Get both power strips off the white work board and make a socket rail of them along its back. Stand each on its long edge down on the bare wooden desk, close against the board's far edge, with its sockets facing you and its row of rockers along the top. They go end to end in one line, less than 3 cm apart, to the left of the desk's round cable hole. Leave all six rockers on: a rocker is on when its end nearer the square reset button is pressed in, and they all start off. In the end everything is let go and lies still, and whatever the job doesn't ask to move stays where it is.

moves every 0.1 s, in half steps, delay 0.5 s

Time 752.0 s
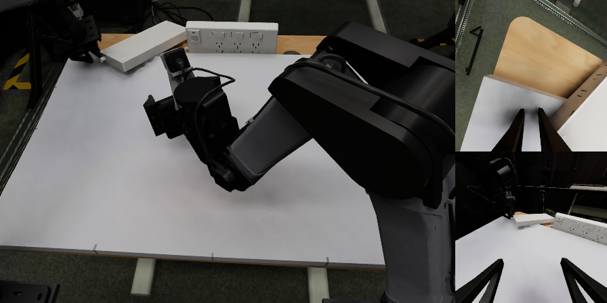C555 R472614368458522588590499543091 L417636417512593535595479522043

L535380540555574502500
L538386535552574501500
L541388533552574501500
L540400536550570500500
L538420535546564501500
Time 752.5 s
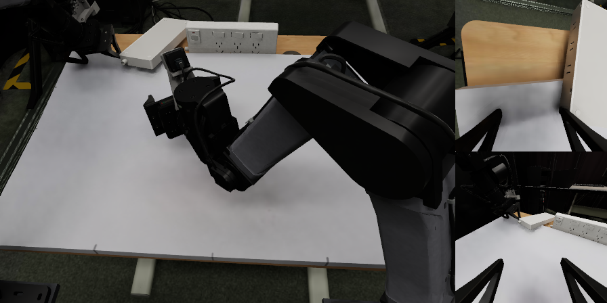C555 R472614368458522588590499543091 L424634415530589533595476480091

L528442537540548500500
L521462535534536500500
L515464537529524500500
L513454542531516499500
L511442549533510498500
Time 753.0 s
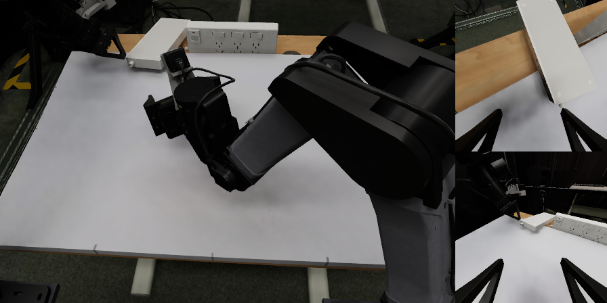C555 R472614368458522588590499543091 L431627413544585528578479441091

L509438550532508496500
L509438550532506496500
L509438550532506496500
L507446544529504498500
L504452541527502498500
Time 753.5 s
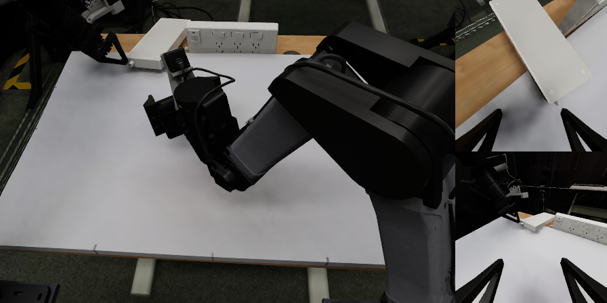C555 R472614368458522588590499543091 L432630411547585522570480431091

L505458536522500497500
L502464529518500499500
L502466520515500500500
L502472512510500499500
L500476506506500500500
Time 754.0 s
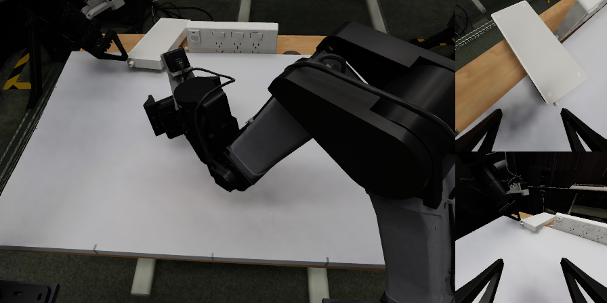C555 R472614368458522588590499543091 L433628413548584526568483428091

L499480502
L500488500
L499496498
hold
L499506498
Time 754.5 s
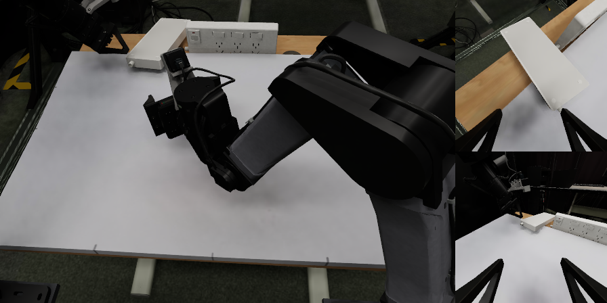C555 R472614368458522588590499543091 L434625417549582531567488427091

L499504498
L499506498
L499506498
L499506498
L498504499
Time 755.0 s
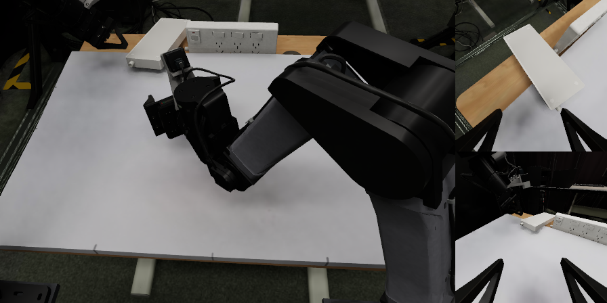C555 R472614368458522588590499543091 L434622417549581533567489427091

L498504499
L498504499
L499506496
L499506496
L499506496
L509498495496490501500
L520490496495480504500
L540482494493460506500
L555476494492444509500
L558482497493432511500
L554490507495424510500
L534514509495424510500
L518530511495426510500
L498536513497442509500
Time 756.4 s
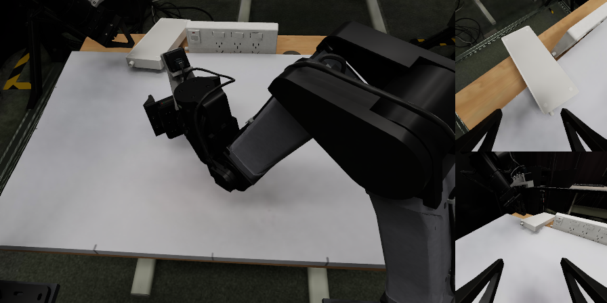C555 R472614368458522588590499543091 L441621415544583534574488434091

L484542515498456507500
L478538517500468506500
L478538517500478506500
L479540513500482506500
L481540512499486504500
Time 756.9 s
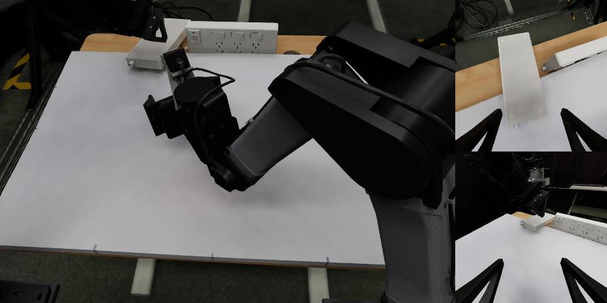C555 R472614368458522588590499543091 L455619413527587542592490462091

L483540512499488504500
L482540510499488504500
L483538507497490505500
L489532505497494505500
L493524504
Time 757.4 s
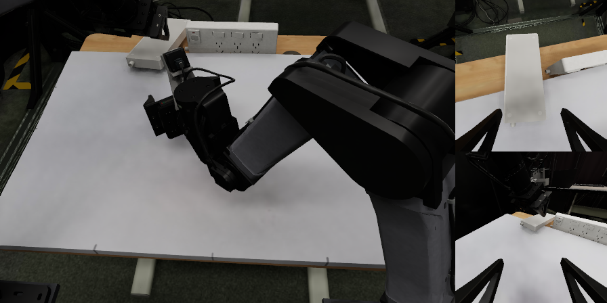C555 R472614368458522588590499543091 L454619414523586545595490470091

L496516501
L498506499
hold
hold
hold
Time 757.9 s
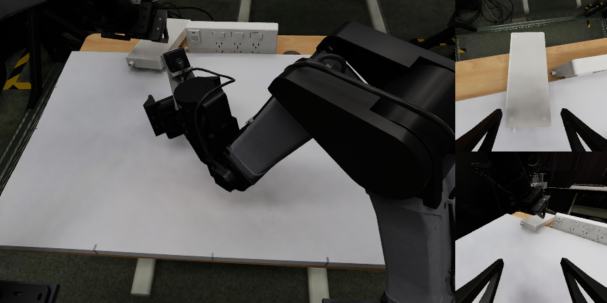C555 R472614368458522588590499543091 L453623415519587546596493474091

hold
L498504499
L491508498500500500500
L492506500
L492500502
L496490507
L495488506
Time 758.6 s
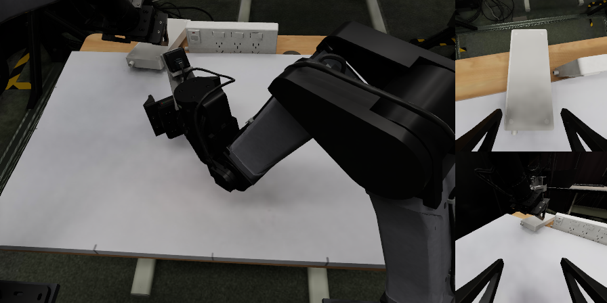C555 R472614368458522588590499543091 L452624415518587545596493474092

L495490506
L495490504
L495490504
L495490504
L495490504
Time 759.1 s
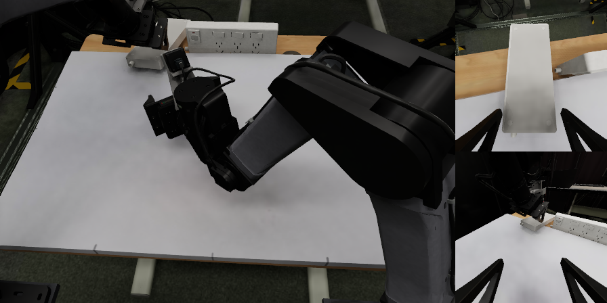C555 R472614368458522588590499543091 L452626415518588545596493475092

L499490502
L500492500
L502492499
L504492499
L504492499
L502492499
L502492499
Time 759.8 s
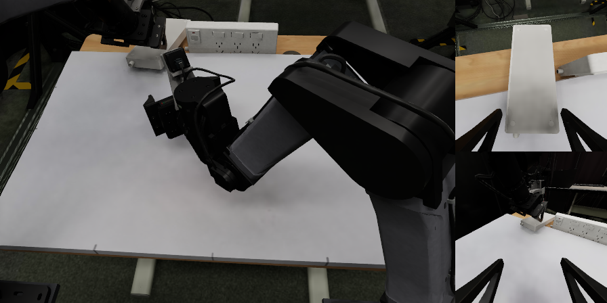C555 R472614368458522588590499543091 L451626415518588545597493475092

L502492499
L502492501
L502490501
L502490501
L502496501502500501500
L504504501
L506514498
L505520496
L506516498
L506510500
L504514499
L503520495
L503522495
L502526493
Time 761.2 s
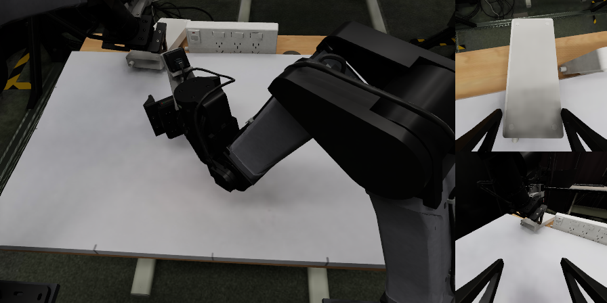C555 R472614368458522588590499543091 L451629415518588545597493475092

L500532492
L499530490495498506500
L499530490495498506500
L498530488493498506500
L498530488493498506500
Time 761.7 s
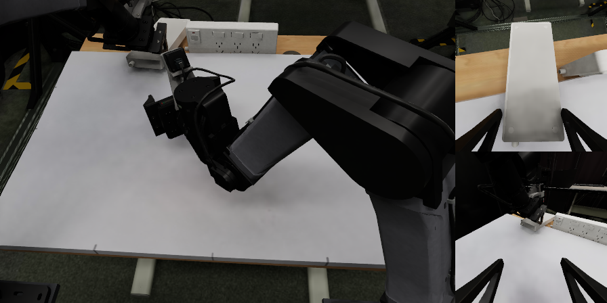C555 R472614368458522588590499543091 L451629415519586548596493475092

L496530487493498506500
L496530487493498506500
L496528487493498506500
L495524489493498504500
L495520491495498504500
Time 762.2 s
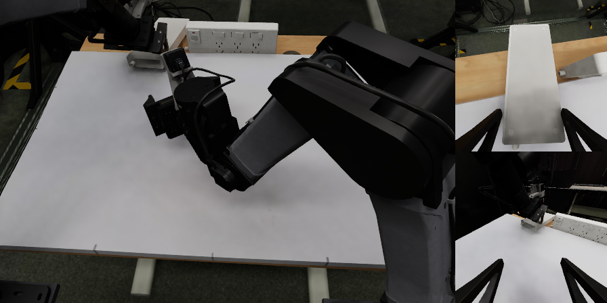C555 R472614368458522588590499543091 L451629416519585549596493474092

L496520493495498504500
L496518493494498502500
L496516495494498502500
L496516495
L496516495
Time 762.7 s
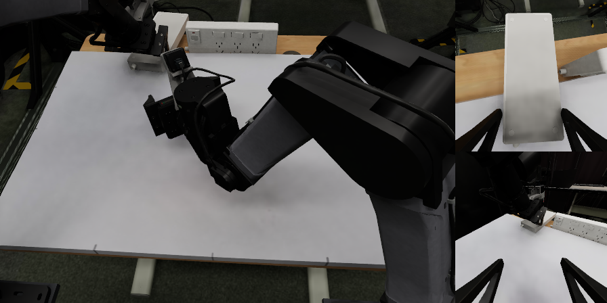C555 R472614368458522588590499543091 L451630415518586548596494474092

L496514495
L496514495
L499514496
L499512496
L499512496
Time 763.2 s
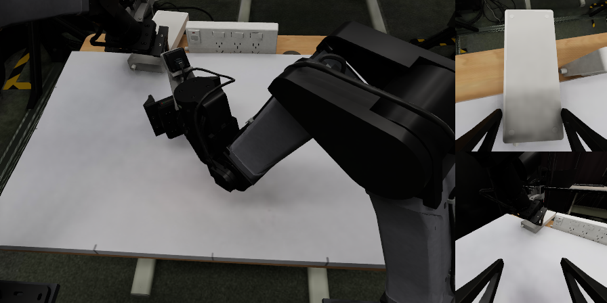C555 R472614368458523588590499543091 L451631415518586548597494475092

L499512496
L499512496
L499512496
L499512496
L499510496
L498510494
L498510494
L498510494
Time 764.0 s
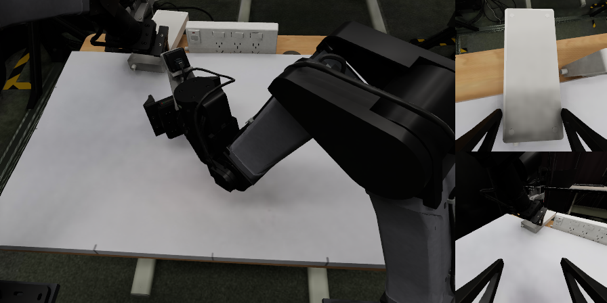C555 R472614368458523588590499543091 L451631415517586548597494475092

L498498494
L498488494
L499476496499498502500
L501464498
L502460499501494504500
L504460501503492503500
L507460504504494501500
L510462505506496498500
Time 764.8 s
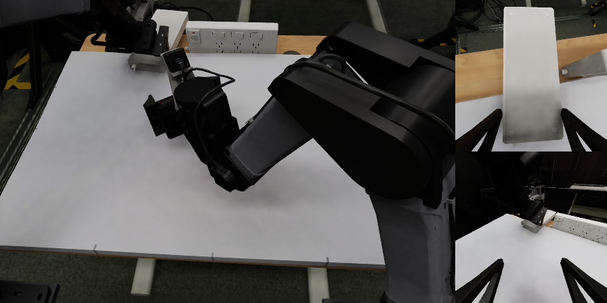C555 R472614368458523588590499543091 L451631415517586548597494476092

L511462507508498498500
L511462507508500498500
L511462507508500498500
L511462509507502496500
L513464509509502495500
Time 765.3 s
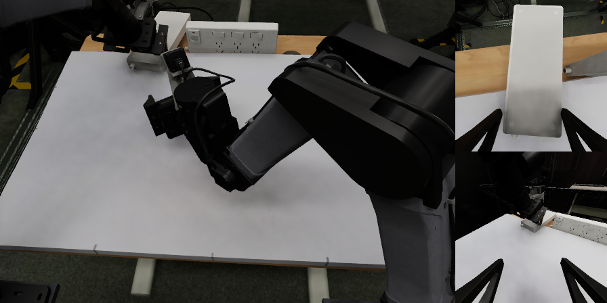C555 R472614368458523588590499543091 L450630415512588546598497480092

L513468509509502495500
L511472509509502495500
L510470514511502495500
L508470514511500495500
L508470514511500495500
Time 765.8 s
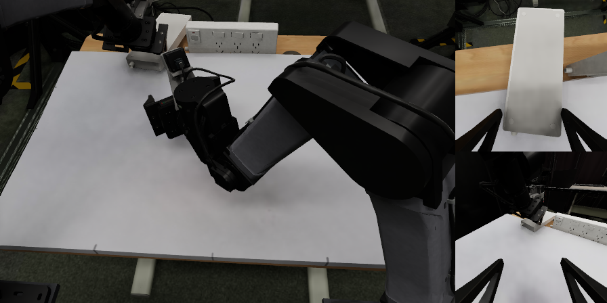C555 R472614368458523588590499543091 L450629414511588545598498480092

L508470514509500495500
L506472513509500495500
L506472513509500495500
L505474511509500495500
L504478507505500496500
L503486503
hold
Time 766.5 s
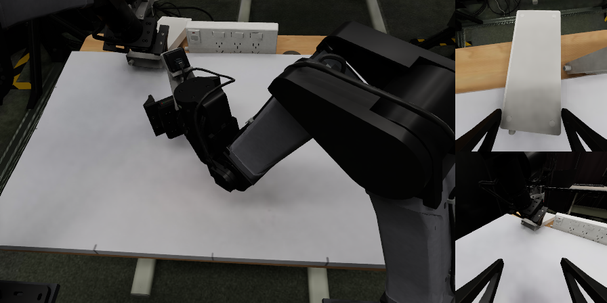C555 R472614368458523588590499543091 L451630414511589544598498480092

hold
hold
L499502504501508496500
L499502511502516491500
L500502513502516491500
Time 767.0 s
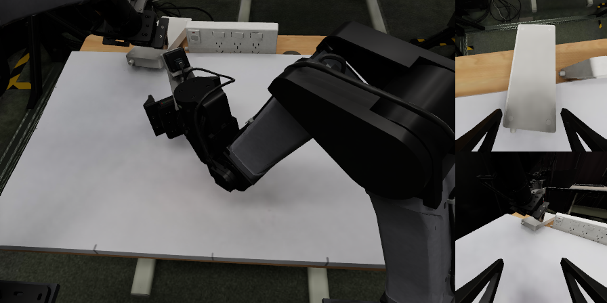C555 R472614368458523588590499543091 L451626415512587548598497480092

L500504508500514494500
L492504509501508496500
L490506509501506498500
L488506510
L488506508
L489508505
L492508502
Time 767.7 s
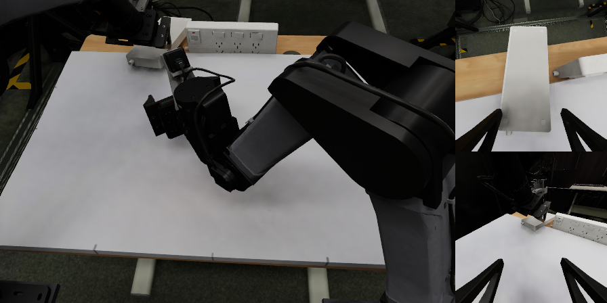C555 R472614368458523588590499543091 L454625415518586547596493475092

L500508500
L501510498
L501510498
L501510498
L499510498
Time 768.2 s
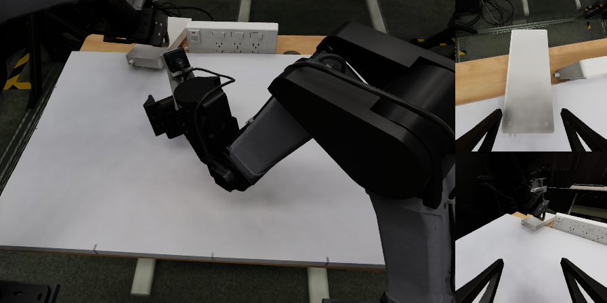C555 R472614368458523588590499543091 L452625417520585548596493473092

L499510498
L499508498
L499508498
L499508498
L499508498
L496510499
L492512500
L492512500
L493512498
L493512498
L493514498
L493514498
L493514498
L495512497
L498510499
L499508498
L499506498
L499506498
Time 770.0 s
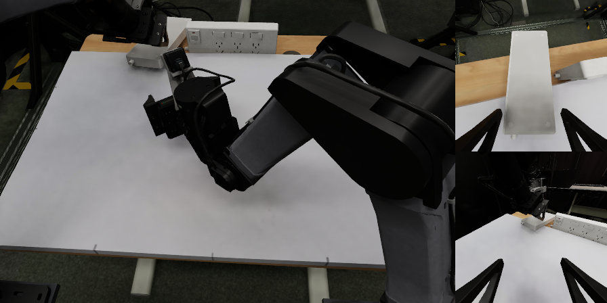C555 R472614368458523588590499543091 L452625417520585548596493472092

L499506498
hold
hold
hold
L500510500
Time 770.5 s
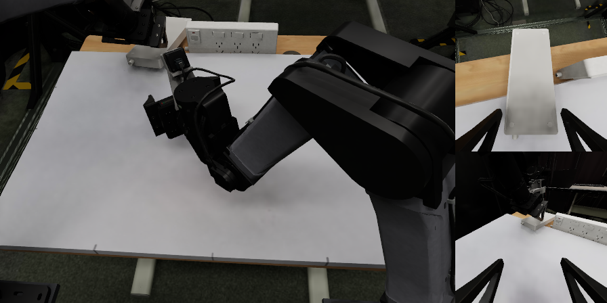C555 R472614368458523588590499543091 L451626417520585548596493472092

L501516498
L501524498
L501524498
L502516501
L502514501
L504514501
L504514499
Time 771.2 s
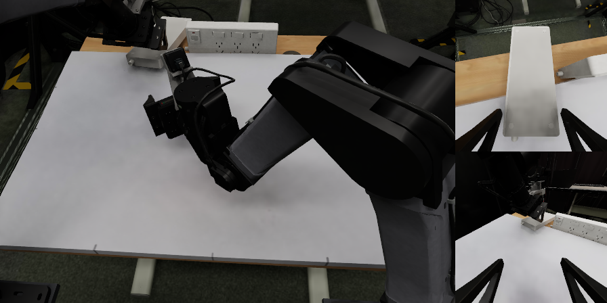C555 R472614368458523588590499543091 L451628416520586547596493472092

L504512499
L504510499
L504506501
L504504501
L504502501
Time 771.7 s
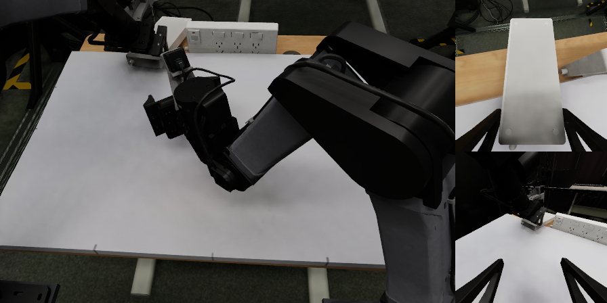C555 R472614368458523588590499543091 L451632416520586547596493472092

L504502501
L504502499
hold
hold
hold
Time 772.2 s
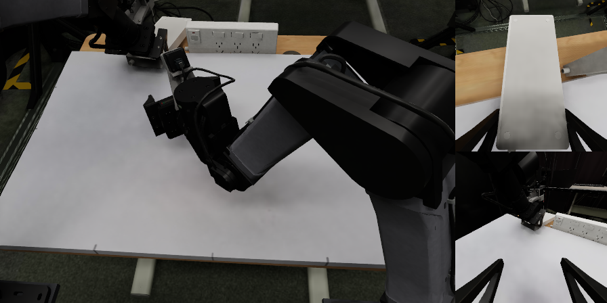C555 R472614368458523588590499543091 L451633416520586548596493472092

hold
L502502499
L502506499
L500504500500500500460
L499504498500500500460
L499502498498500501460
L499502498498500501460
L499502498498500501460
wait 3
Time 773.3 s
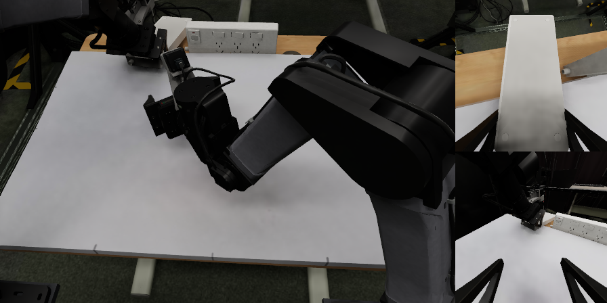C555 R472614368458523588590499543091 L451633416520585548596493472088

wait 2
R517500495493500498500 L497494497500498500490
R533498490486502494500 L494486493500496500490
R560496478474504489500 L491476492501492502490
R586484472464506486500 L488468489502490501490
R601482469458508486500 L481442464504482501490
R604498464451508482500 L473416439506474500490
R605522454443506478500 L477404409509468502490
R605538445438504475500 L488398397511466501490
R606534443438504475500 L505398398518468499490
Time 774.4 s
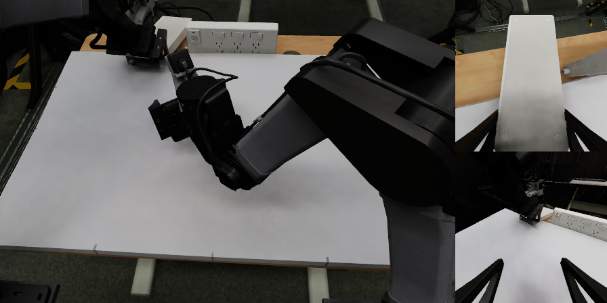C555 R478614366461532586591498542091 L451633416520585548596493472088

R602516444441504478500 L515402406522468497490
R599502447444506481500 L520408415526466496490
R598496445444506481500 L524414420528466496490
R600496443444504481500 L531426424530464495490
R600498438444502479500 L536430426532462495490
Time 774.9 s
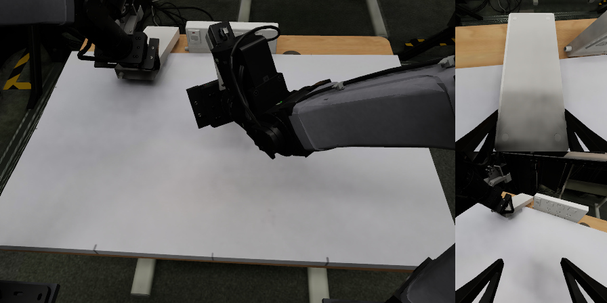C555 R499612361472558577593498536091 L448629397512588546599495485088

R601496434444500479500 L545438434532460495490
R600492430444500479500 L549442441533460492490
R590492431449498482500 L555450452534456494490
R580496434451498483500 L557458462532454495490
R559504438456496486500 L556466483530456497490
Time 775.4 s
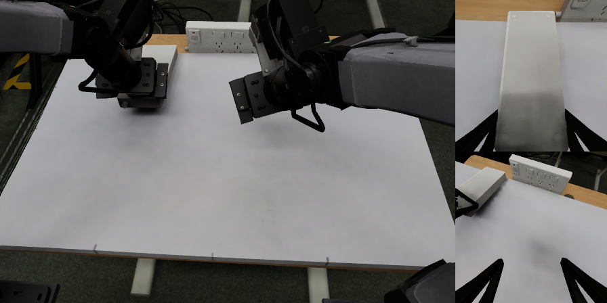C555 R518611356485581557596498528091 L456627374502588547600499497088

R545506447462496491500 L556476504529458498490
R525510457471494494500 L537470520527464498490
R515510466478496496500 L525466520525470499490
R507506475483496499500 L505460517521478500490
R504504480487496500500 L496458516519484501490
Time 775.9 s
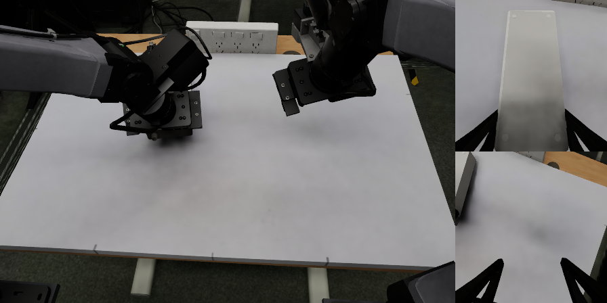C555 R536608349496593537597494525091 L472629358496585552599498511088

R503504482487496500500 L490456516518488503490
R504502484489498499500 L490456516516490504490
R502502487492498500500 L491456517516492504490
R503502491494498500500 L493456517516492504490
R502502493 L493458517518494503490
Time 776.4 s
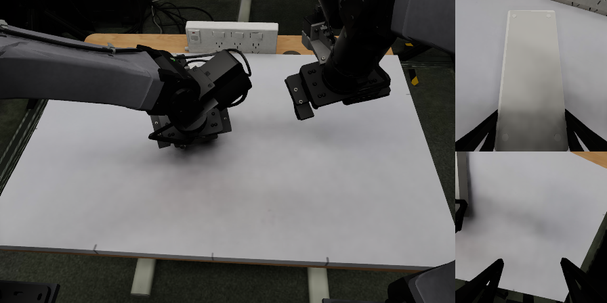C555 R538609346498595530596494526091 L480631358490582556597495524088

L494462516516494504490
L496468514513496502490
L497472511510498499490
L498480507508500498490
L499486504
